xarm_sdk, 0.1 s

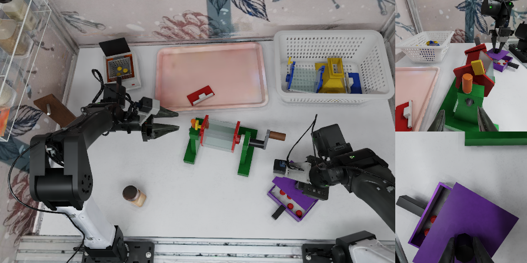R 188 -204 80, 7 29 -95, 97 -23 0, 21. L 350 144 151, 5 -98 -17, -100 -5 0, 37. Camera -11 7 905, 40 8 -91, 2 -100 -8
right.set_servo_cartesian([188.4, -203.7, 80.2, -179.8, -17.6, 76.6])
right.set_gripper_position(191)
left.set_servo_cartesian([349.9, 143.7, 150.6, -178.8, -80.1, -88.5])
left.set_gripper_position(336)

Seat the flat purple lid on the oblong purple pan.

right.set_servo_cartesian([190.4, -202.8, 83.2, -180.2, -18.0, 76.9])
right.set_gripper_position(0)
left.set_servo_cartesian([343.3, 139.0, 159.9, -179.2, -82.1, -89.1])
left.set_gripper_position(331)
